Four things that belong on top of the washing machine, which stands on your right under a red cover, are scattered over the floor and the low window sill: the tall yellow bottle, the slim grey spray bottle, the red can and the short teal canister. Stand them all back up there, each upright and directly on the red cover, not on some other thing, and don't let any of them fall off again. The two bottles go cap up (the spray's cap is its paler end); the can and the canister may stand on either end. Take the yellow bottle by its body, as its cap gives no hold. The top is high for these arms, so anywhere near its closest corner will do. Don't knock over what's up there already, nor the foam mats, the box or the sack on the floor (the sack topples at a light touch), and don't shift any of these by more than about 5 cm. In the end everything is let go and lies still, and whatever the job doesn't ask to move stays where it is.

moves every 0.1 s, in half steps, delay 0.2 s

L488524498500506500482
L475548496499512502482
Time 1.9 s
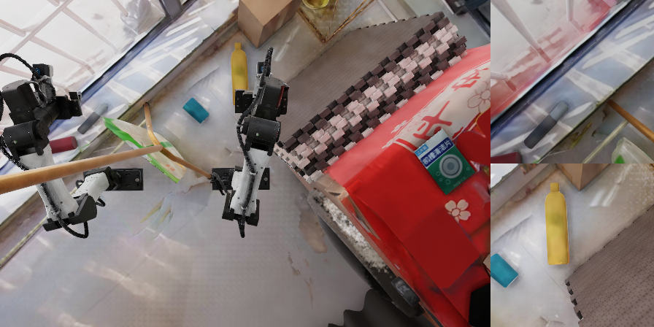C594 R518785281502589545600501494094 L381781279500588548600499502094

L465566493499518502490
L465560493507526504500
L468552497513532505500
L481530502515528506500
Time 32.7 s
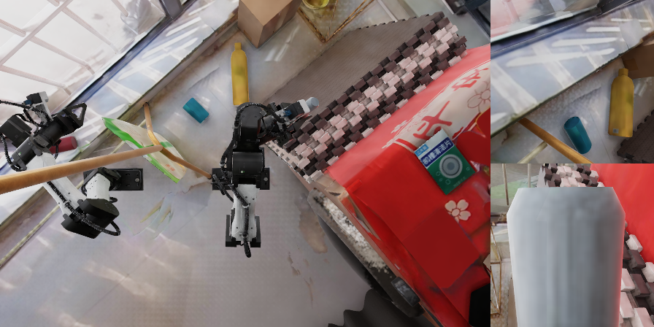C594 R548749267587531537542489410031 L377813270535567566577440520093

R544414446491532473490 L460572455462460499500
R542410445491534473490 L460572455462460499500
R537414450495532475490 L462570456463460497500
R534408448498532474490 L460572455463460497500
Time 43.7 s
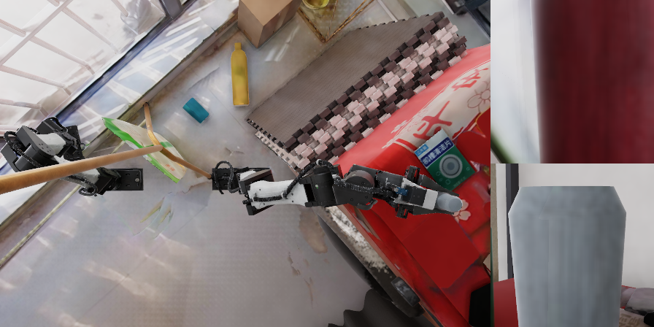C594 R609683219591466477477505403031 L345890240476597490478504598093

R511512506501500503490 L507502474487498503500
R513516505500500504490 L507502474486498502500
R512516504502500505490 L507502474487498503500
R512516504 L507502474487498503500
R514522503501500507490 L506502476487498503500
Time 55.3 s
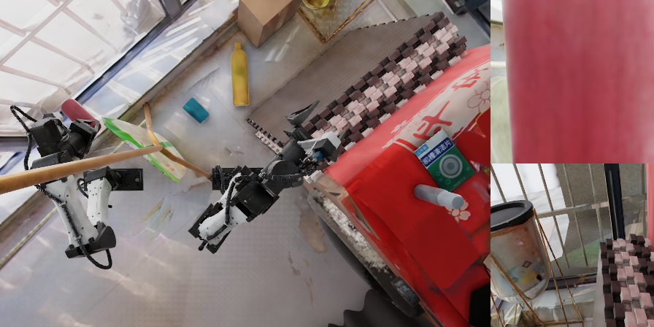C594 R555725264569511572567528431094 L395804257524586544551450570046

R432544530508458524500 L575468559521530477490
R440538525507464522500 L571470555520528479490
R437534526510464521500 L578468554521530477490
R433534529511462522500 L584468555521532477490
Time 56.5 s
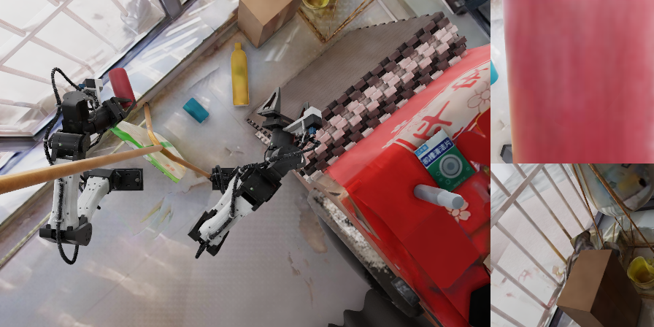C594 R536750277524526594577553465094 L423798273558569543562428532046

R428518521511460522500 L594486528520536474490
R436514519510464519500 L585488524518532478490
R433518517510462521500 L590486522519534476490
R428516517510460521500 L595482522523536473490
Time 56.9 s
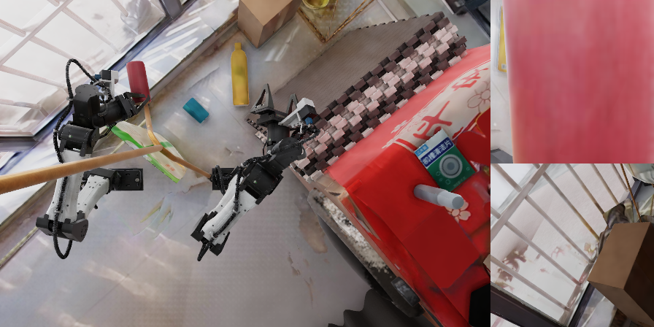C594 R528758282503527596575563480094 L436796277570560538559421514046

R435512513509464518500 L586484517519532476490
R433518512508462520500 L591484516522536475490
R432518514509460522500 L595480516525538474490
R438514511506466519500 L584482512521534477490
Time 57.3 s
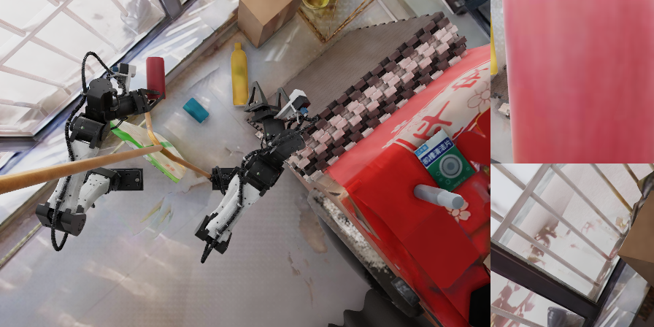C594 R521764285487527596570570490094 L446795280579552533555416501046

R438516511505464521500 L588482509524536476490
R437516513505462521500 L593476508529538474490
R447518511503466520500 L583478505526534475490
R452516506502470519500 L589478503529538474490
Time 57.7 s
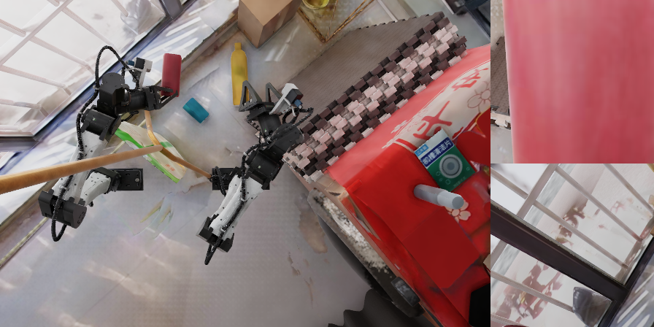C594 R513770287469523592563577502094 L457794282587542525547413486046

R458504503503474515500 L589472503532538474490
R462500500503478511500 L583474500529534474490
R470496500503482508500 L577470499530534477490
R477494497502488505500 L568460499531530475490
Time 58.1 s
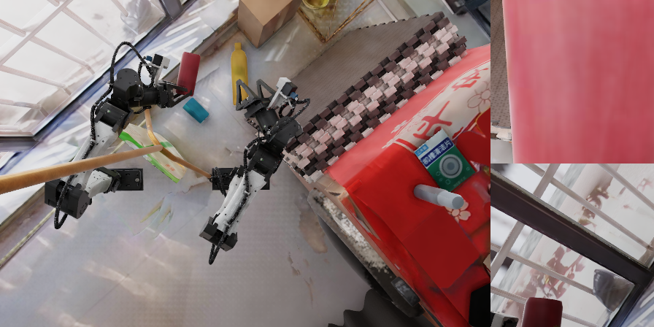C594 R508774289457520588556582509094 L468796283593534516537411474046

R482492495502490505500 L565458500531528475490
R482494495500492504500 L560464497527526478490
R484496496500492504500 L549468496524524481490
R484498496500492504500 L543470495522522484490
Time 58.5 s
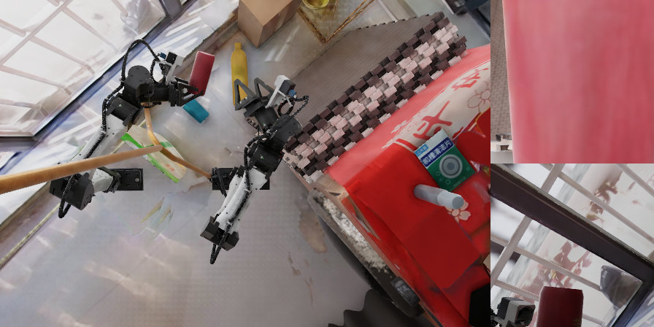C594 R507774289454519587555583511094 L476795284596527509528411464046

R484498496500492504500 L539472495522520484490
R484498496500494504500 L540476492519520485490
R485498494497494505500 L540480492519520485490
R485498494497494505500 L539480493518520487490
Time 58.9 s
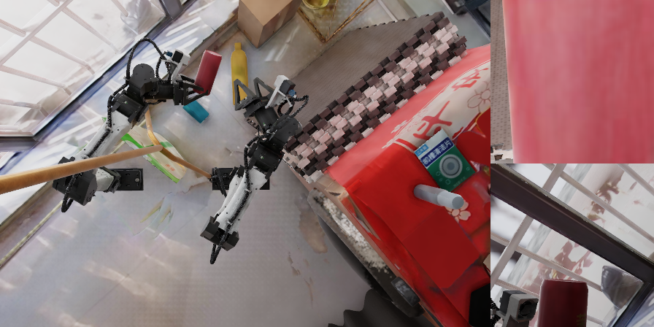C594 R507774289453518587555583512094 L480793284597522505522412458046

R485496494498494504500 L534480495515516488490
R485496494498494504500 L528480494514514489490
R485496494498494504500 L522482491514512489490
R485496494498494504500 L520484492512512490490
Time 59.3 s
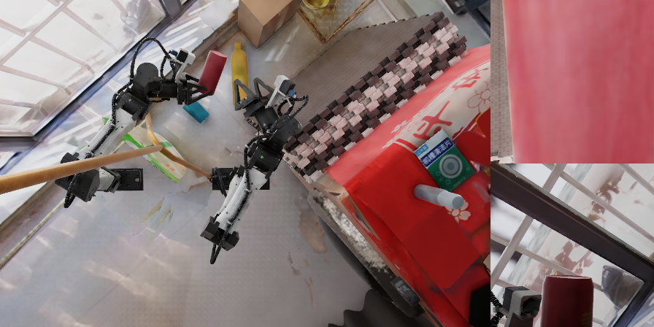C594 R507774289453518587555583512094 L482793284598520503519413455046

R485496494498494504500 L520486492511512492490
R487496495498494504500 L520488492510512494490
R491496495498496504500 L520488492510512494490
R493496496 L520490492508512493490
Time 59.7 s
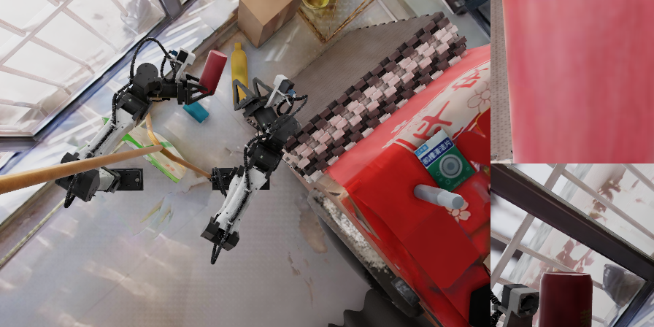C594 R506774289452518586554583513094 L483792284598519503518413454046

R496498495 L520492492508512493490
R497498496 L520492492508512493490
R497498496 L520492492508510493490
R497498496 L520492492508510493490
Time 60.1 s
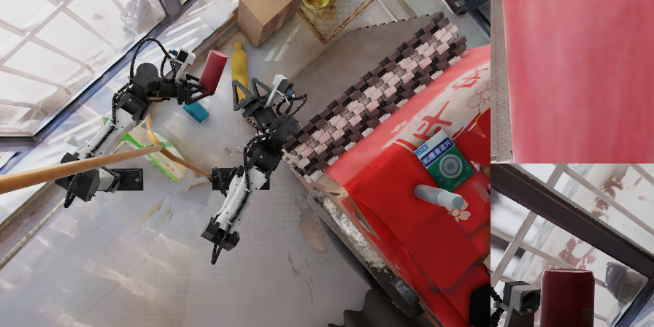C594 R506774289451518585554583513094 L483792284598518502517413453046

R497498496 L520492492508510493490
R497498496 L518492491507510495490
R497498496 L518494491507510495490
R497498496 L515492492507510495490
R499498497 L513492496507508495490
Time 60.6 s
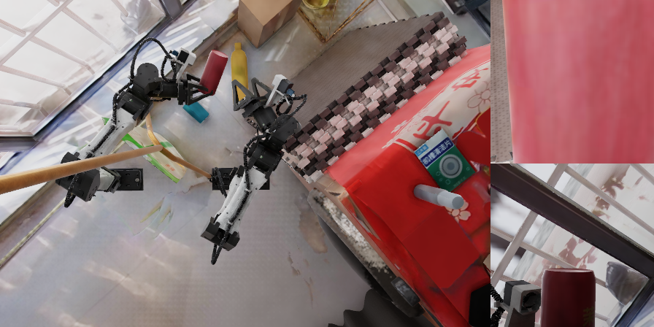C594 R505774289451518585553584513094 L483792284598518502516414452046

R499496497 L513492497507508495490
R498496499 L513492497507508495490
R498494499 L513490497507508495490
R500494500 L513490497507508495490
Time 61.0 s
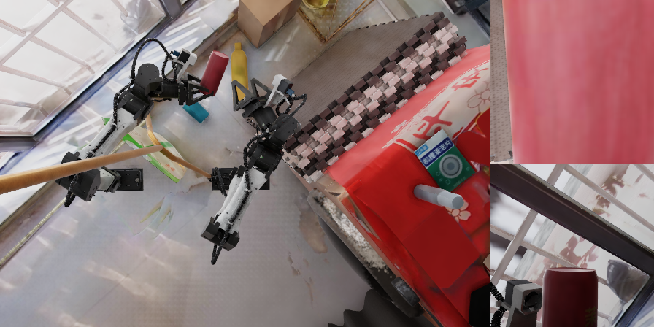C594 R505774289451518585553584513094 L483792284598518501516414452046

R500494500 L513490497507506495490
R500494500 L513490497507506495490
R500494500 L511490497507506495490
R500494500 L511490497507506495490
R500494500 L511492497506506497490
R485500517500498500500 L511492497506506497490
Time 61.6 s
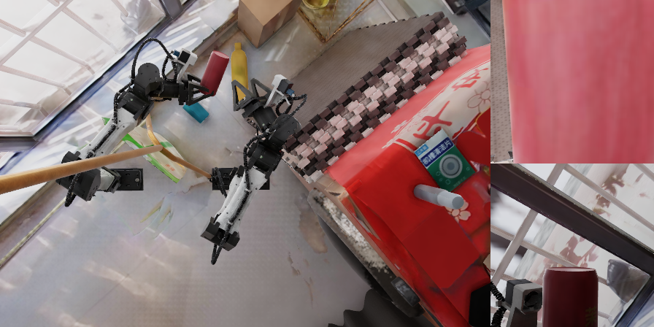C594 R505774289451518585552584512094 L484792284598517501516414452046

R471506534499496502500 L511492497506506497490
R456512554 L511492497506506497490
R458516568500504500500 L511492497506506497490
R475514561503510499500 L511494497505506496490
R484516557505514498500 L508494497505506496490
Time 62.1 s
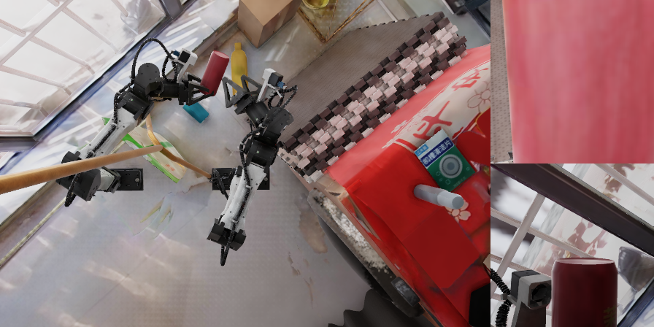C594 R497776292443520580549586514094 L484792284599517500515414451046

R489520551505516498500 L503496499
R486524549505516498500 L503496499
R494524542504514497500 L502496501
R501522537504516497500 L502496501
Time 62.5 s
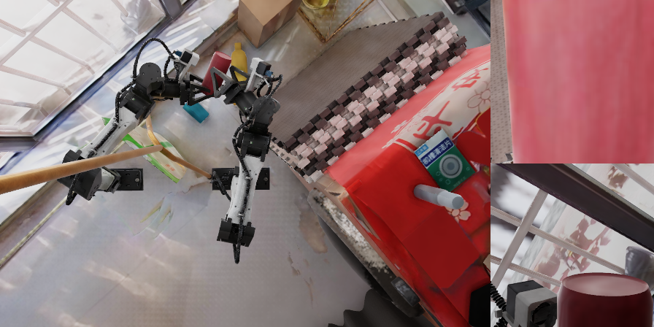C594 R490777298442520579549586515094 L485792283599516498513414450046

R503520533505514498500
R500520530505512498500
R500522530504512497500
R503520529504512497500
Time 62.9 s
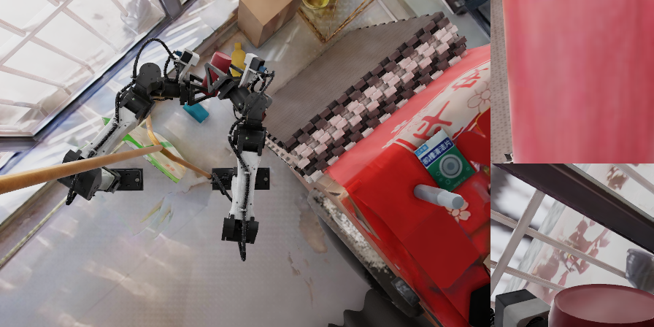C594 R486779301443520580549586514094 L485791283599516498513414450046

R502518526504512497500
R502520526503510499500
R504520522503510499500
R508518520503510499500
